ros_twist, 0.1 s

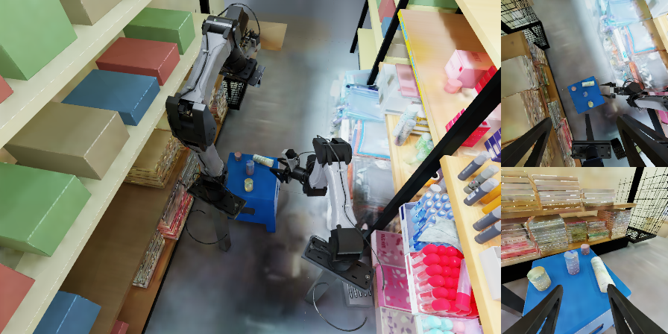R 316 144 370, 5 98 -18, 100 -5 -1, 64. L 277 273 784, 50 -1 -87, 0 -100 2, 92. Camera -384 -143 1321, 53 31 -79, 52 -85 0

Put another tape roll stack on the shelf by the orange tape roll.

right_twist: {linear: {x: -0.028, y: 0.037, z: -0.039}, angular: {x: -0.02, y: 0.01, z: 0.14}}
right_gripper: {position: 0.065}
left_twist: {linear: {x: 0.000, y: 0.000, z: 0.000}, angular: {x: 0.00, y: 0.00, z: 0.00}}
left_gripper: {position: 0.092}
